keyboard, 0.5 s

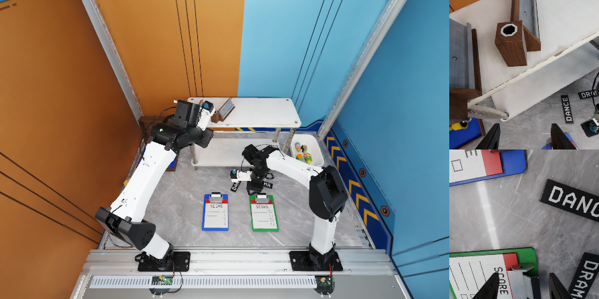R 133 784 428, -17 98 -7, 15 10 98, 49. L -67 501 516, 30 63 71, 87 13 -48, 50. Camera 863, 1 76 65, 100 -1 0

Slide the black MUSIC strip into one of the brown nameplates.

R> a12 f7 w7 i2 q12 z2 L> a6 r9 w42 i2 q4 l5 x1
